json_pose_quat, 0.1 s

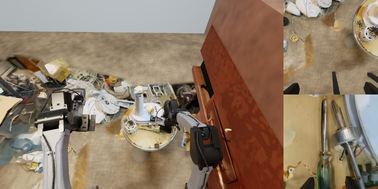R 386 -116 51, 16 42 -89, 98 -20 9, 45. L 272 273 311, 46 -2 -89, 0 -100 2, 92. Camera -62 26 893, 66 -3 -75, -2 -100 2
{"right": {"position": [0.386, -0.116, 0.051], "rotation": [0.109, -0.747, -0.624, -0.202], "gripper": 0.045}, "left": {"position": [0.272, 0.273, 0.311], "rotation": [0.010, 0.971, 0.004, 0.238], "gripper": 0.092}}

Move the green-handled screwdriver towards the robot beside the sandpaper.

{"right": {"position": [0.379, -0.118, 0.025], "rotation": [0.132, -0.745, -0.630, -0.175], "gripper": 0.044}}
